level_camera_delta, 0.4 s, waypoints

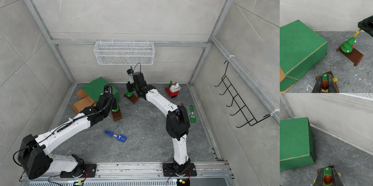R -65 639 634, -48 49 73, 84 2 54, 11. L -173 639 490, 3 49 87, 100 -3 -2, 11. Camera 876, 2 76 65, 100 -2 0

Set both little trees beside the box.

R495508504499500499489 L500500500500500500489
